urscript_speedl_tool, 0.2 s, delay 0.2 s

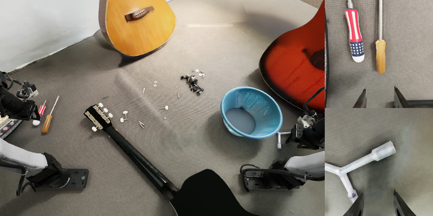R 538 707 221, -6 100 -5, 92 3 -39, 42. L -550 633 314, 1 100 -1, 100 -1 -1, 38. Camera 734, -1 87 49, 100 2 0

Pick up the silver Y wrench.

speedl(in_tool([0.030, -0.041, -0.027, 0.01, -0.01, 1.09]), a=5) # right
rq_move(139) # right
speedl(in_tool([0.000, 0.000, 0.000, 0.00, 0.00, 0.00]), a=5) # left
rq_move(147) # left
